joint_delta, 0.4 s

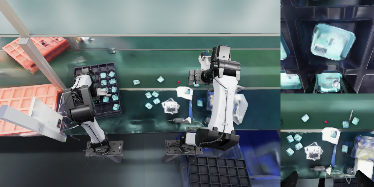R joints -12 78 96 -84 -6 -11, 277 -273 305, 44 1 -90, 0 -100 -1, 95. L joints 15 103 66 -54 0 94, 297 307 44, -1 0 -100, -98 -18 1, 37. Camera -150 35 929, 49 -2 -87, -1 -100 1

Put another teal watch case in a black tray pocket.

L498500484519498497463
